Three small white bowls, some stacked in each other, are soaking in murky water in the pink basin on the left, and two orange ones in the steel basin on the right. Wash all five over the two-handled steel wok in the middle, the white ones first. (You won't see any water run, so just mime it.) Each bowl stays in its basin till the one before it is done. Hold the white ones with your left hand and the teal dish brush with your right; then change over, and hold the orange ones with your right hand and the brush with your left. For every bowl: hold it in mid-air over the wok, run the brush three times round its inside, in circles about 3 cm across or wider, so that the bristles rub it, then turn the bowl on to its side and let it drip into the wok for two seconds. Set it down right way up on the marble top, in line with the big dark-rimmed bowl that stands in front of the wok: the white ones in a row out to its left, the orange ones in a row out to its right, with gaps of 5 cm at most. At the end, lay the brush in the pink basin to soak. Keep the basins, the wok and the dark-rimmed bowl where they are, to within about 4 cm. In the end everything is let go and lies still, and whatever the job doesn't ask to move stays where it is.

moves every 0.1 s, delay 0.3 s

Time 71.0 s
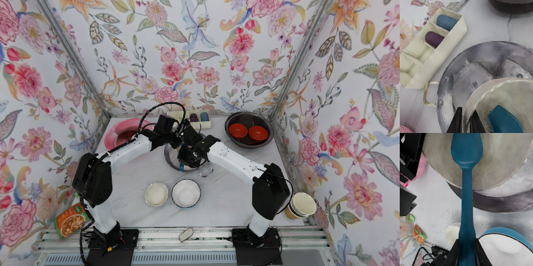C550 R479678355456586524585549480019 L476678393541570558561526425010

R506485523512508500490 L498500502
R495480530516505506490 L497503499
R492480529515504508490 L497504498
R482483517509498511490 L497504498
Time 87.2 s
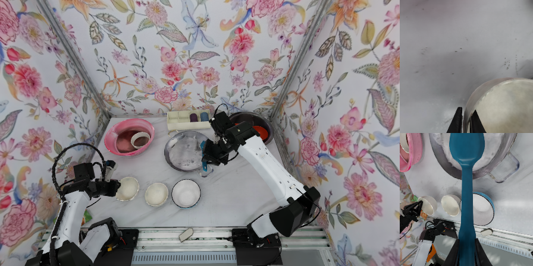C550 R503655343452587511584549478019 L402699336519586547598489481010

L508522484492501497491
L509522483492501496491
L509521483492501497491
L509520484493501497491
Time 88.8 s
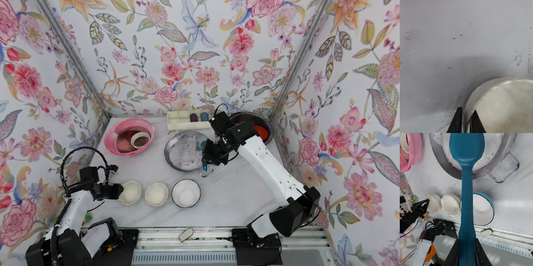C550 R503655343452587511584549478019 L402708334521589541598484485010

L501498501
L501498501
L501498502
L501498502
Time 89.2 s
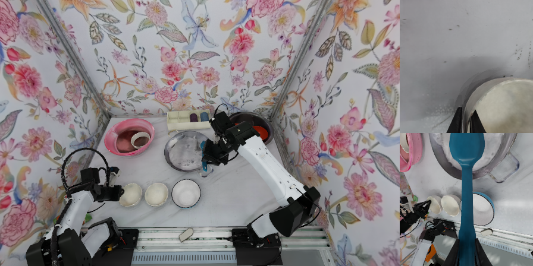C550 R503655343452587511584549478019 L403709332522590539597483485010

L501499501
L501499501
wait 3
L500500501500500500526
L500500501500500500526
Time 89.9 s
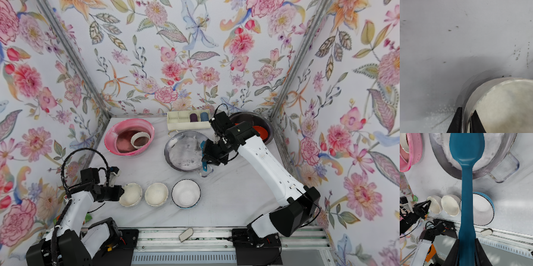C550 R503655343452587511584549478019 L404709332522589539597483485010

L499500501500500500520
L498500500
L497501500
L497501500
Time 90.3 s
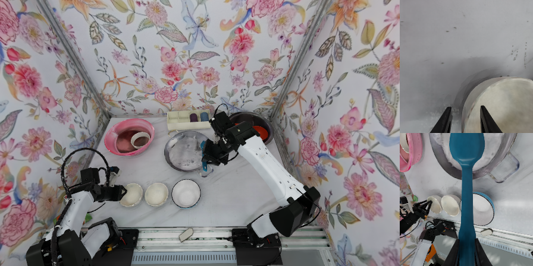C550 R503655343452587511584549478019 L404708332523589539597482484034

L498482500
L498463500
L498447501
L499443499
L500451506496501500495
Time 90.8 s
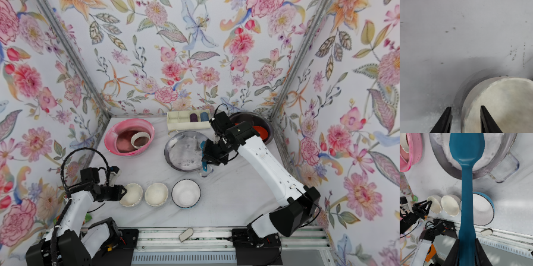C550 R503655343452587511584549478019 L404706332523589540597482484034

L498457517494501499495
L497468527495502499500
L495480531495501498500
L495485531497501499500
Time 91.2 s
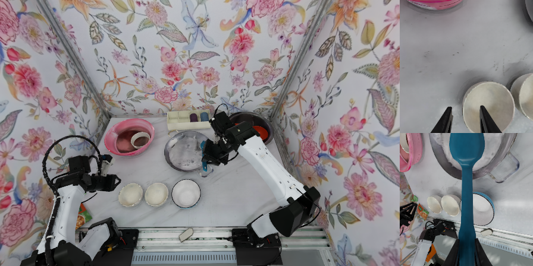C550 R503655343452587511584549478019 L403686338522587545597485482032

L496486522
L496489527501500500500
L495494532501500500500
L493495541501501499500
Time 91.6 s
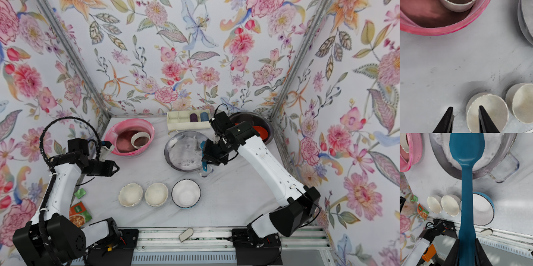C550 R503655343452587511584549478019 L401679349524588541596483479030

L494495533
L495496534502501500500
L496496536502502499500
L496497542
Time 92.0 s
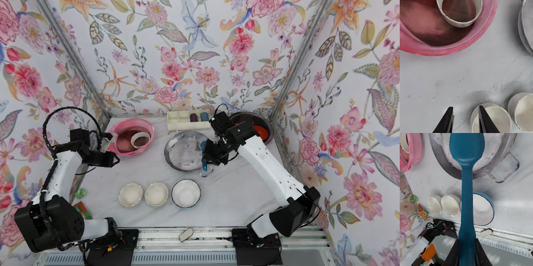C550 R503655343452587511584549478019 L399678359525588540596483477030

L495499544502502499500
L495498544502502499500
L495496545502503499500
L495499545503503499500
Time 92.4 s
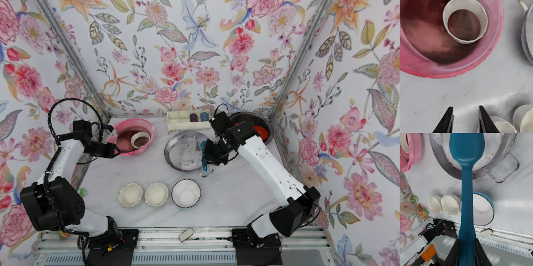C550 R503655343452587511584549478019 L397678370526588540595482476030

L496504543502503500500
L496508542502503500500
L498505530502503500500
L497509530502503500500
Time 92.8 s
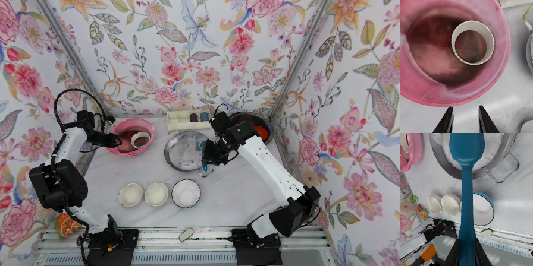C550 R503655343452587511584549478019 L395678385528587541595482473030

L497513531503503499500
L496516537503503499500
L498516529502502500500
L501516521502502500500
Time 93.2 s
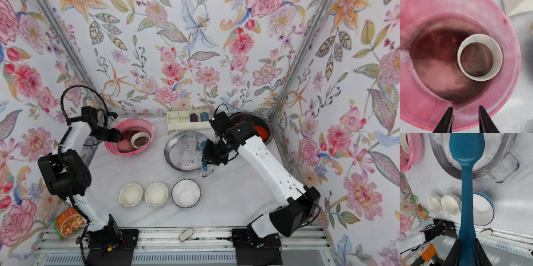C550 R503655343452587511584549478019 L393681395529586541594483471030

L504514515502502500500
L504514514502502500500
L503516512
L503516510
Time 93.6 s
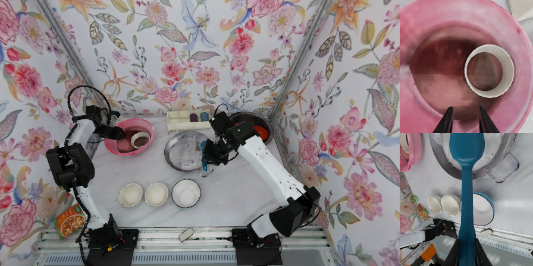C550 R503655343452587511584549478019 L392687403530586541594482469030

L503513508
L503512507500502499500
L503513506
L503515505
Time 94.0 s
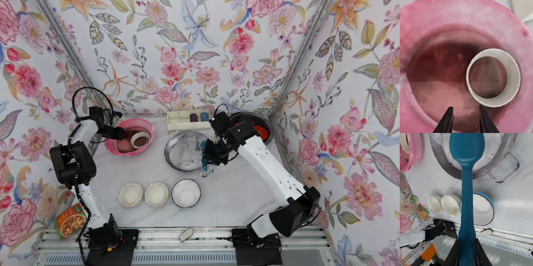C550 R503655343452587511584549478019 L393691406530586542593483468030

L503512505
L503507505
L503505504
L502506502
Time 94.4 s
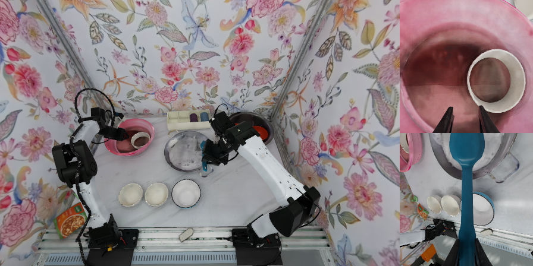C550 R503655343452587511584549478019 L393694407531586541593482468030

L502506502
L502506502
L502506501
L502505501
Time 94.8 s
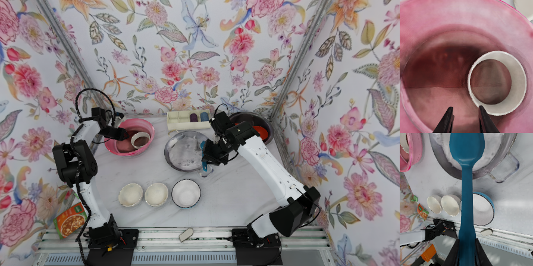C550 R503655343452587511584549478019 L393694408531585542593483467030

L502502501
hold
hold
hold
